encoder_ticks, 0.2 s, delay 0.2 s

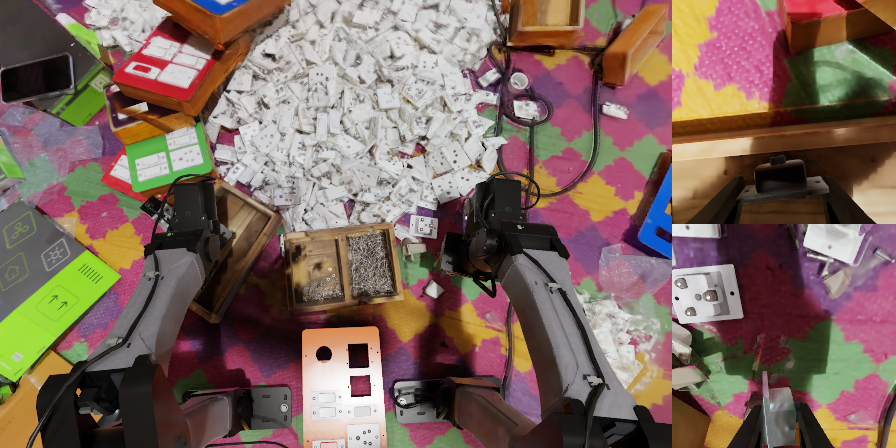R joints -8 84 53 -54 2 7, 248 -229 68, 7 -3 -100, -26 -97 1, 26. L joints 3 92 49 -30 -18 -45, 312 272 39, 25 34 -91, 77 -63 -3, 56. Camera 149 7 769, 25 -1 -97, -4 -100 0
1955,3003,2647,1434,2067,2129,26,2083,3097,2604,1711,1839,1537,56

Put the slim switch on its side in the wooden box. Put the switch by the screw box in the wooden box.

1955,3003,2647,1434,2067,2129,0,2091,3112,2584,1744,1865,1550,16
